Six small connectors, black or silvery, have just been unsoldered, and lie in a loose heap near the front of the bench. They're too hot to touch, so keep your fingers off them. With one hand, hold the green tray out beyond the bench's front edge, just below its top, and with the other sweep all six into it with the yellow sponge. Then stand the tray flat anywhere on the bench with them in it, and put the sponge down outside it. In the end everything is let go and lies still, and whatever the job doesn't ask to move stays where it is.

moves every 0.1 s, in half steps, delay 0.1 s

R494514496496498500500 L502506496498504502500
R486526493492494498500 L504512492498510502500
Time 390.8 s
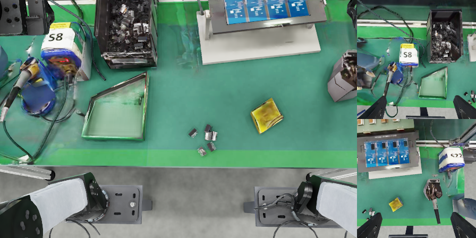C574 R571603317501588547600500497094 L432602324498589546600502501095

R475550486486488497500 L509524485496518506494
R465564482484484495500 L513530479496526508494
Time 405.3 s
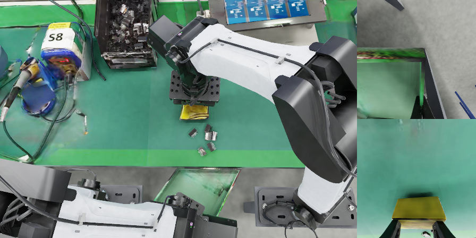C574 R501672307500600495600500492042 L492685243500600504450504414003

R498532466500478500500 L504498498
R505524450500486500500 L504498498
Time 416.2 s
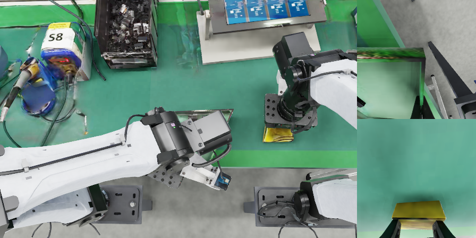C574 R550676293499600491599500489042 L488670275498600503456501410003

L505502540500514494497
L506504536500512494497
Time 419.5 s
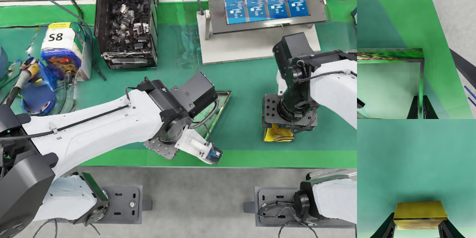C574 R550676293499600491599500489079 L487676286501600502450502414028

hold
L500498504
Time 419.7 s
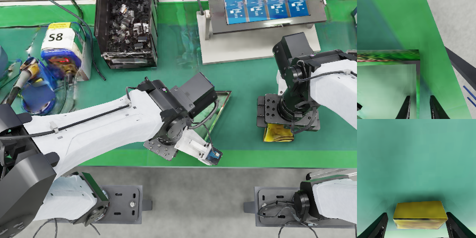C574 R550676293499600491599500489079 L487676286501600501450501414029

L500498506
R500490500 L502488506
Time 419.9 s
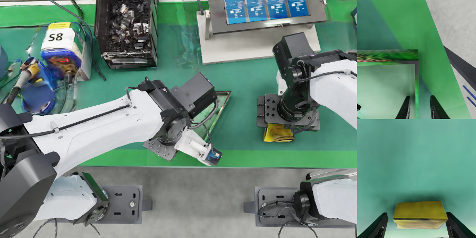C574 R550676293499600491599500489079 L487676286501600501450501414029

R500482500 L502478506
R502456500 L501454508
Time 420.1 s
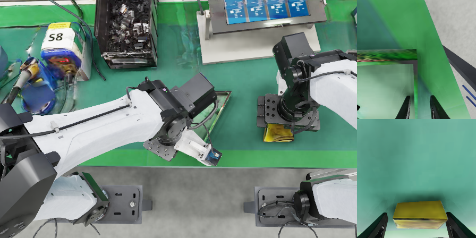C574 R550676293499600490599499489079 L486676285500600500450500414029

R504432504 L503432510506498498500
R513406511 L493406512506498496500
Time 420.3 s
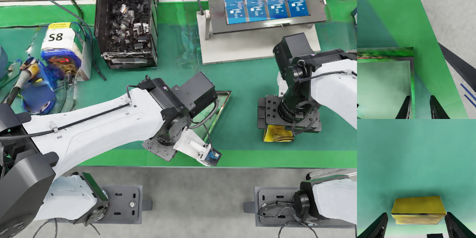C574 R550671293499600491599500488079 L487671286500600500450500414029

R524396505 L479392509506498496500
R538396494 L460392505
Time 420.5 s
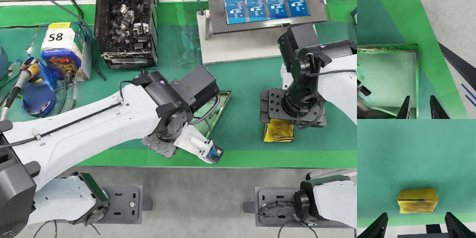C574 R551665295499600493599500487079 L487665287502600501450502413029

R545400487496496498500 L448398501
R539420484496494498500 L450420495
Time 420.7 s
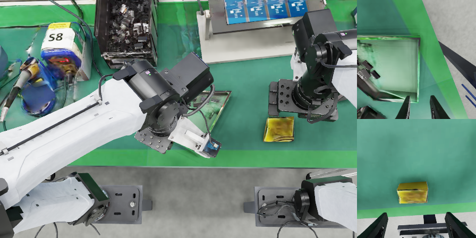C574 R555658295498600493599501485079 L484657288503600502452503413029

R531440484496492498500 L458438493500504504500
R519464485496492498500 L474462494
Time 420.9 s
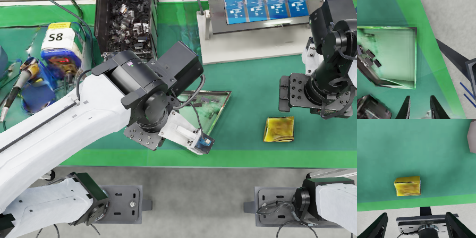C574 R557653294498600493599501486079 L481652287502600502451502413029

R511476491498492498500 L484476499
R506482498500494498500 L494484502
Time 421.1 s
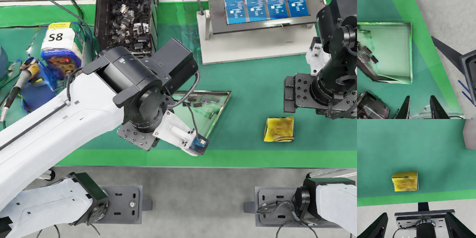C574 R558652293498599490599501487079 L479651286500600500450500413029

R506484504 L500484506
R506484506504496498500 L501484508506500496500
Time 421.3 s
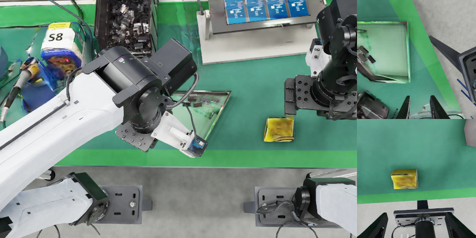C574 R558652292498599489599501488079 L479651286499600499450499413029

R505486508504496498500 L501484508506500496500
R506488506 L503486508506500496500
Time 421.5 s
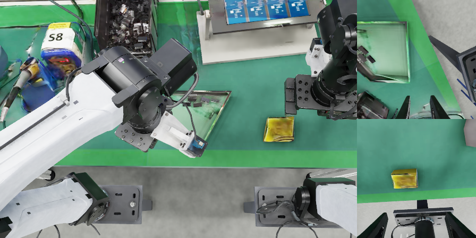C574 R558651293498599490599501488079 L479650286500600500450500413029

R504492504 L501490508
R502496500 L500496506
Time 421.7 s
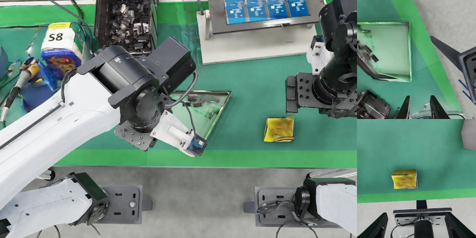C574 R558650293499600491599500489079 L479649286501600501450502413029

hold
hold
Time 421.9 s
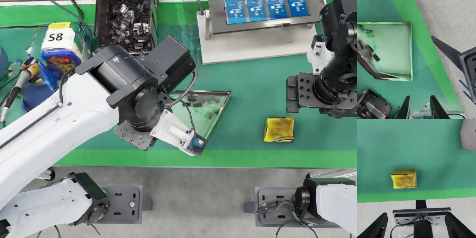C574 R558650293499600491599500489079 L479649287501600502450502413029

hold
hold
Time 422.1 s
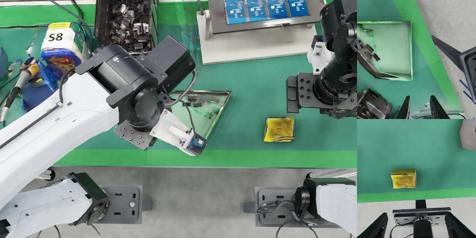C574 R558650293499600491599500489079 L479649287501600502450502413029

hold
hold
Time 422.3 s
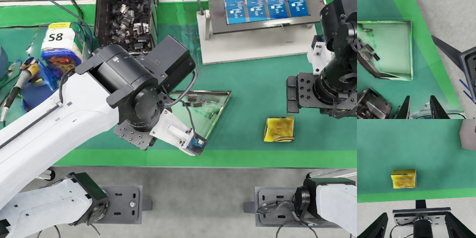C574 R558650293499600491599500489079 L479649287501600502450502413029

hold
hold
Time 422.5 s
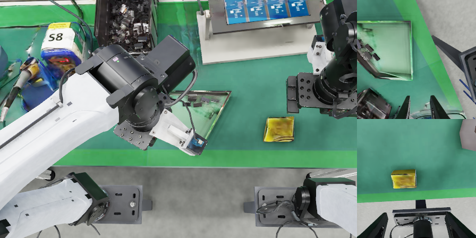C574 R558650293499600491599500489079 L479649287501600502450502413029

hold
hold
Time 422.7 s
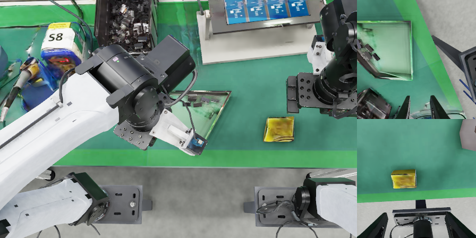C574 R558650293499600491599500489079 L479649287501600502450502413029

hold
hold
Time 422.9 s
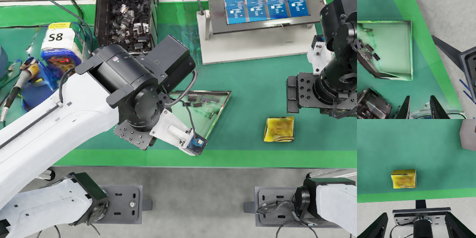C574 R558650293499600491599500489079 L479649287501600502450502413029

hold
hold
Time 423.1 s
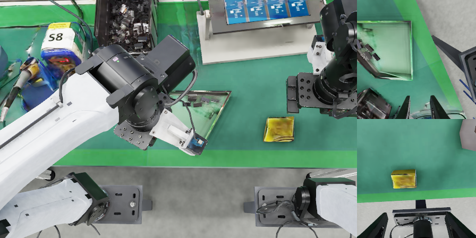C574 R558650293499600491599500489079 L479649287501600502450502413029

done
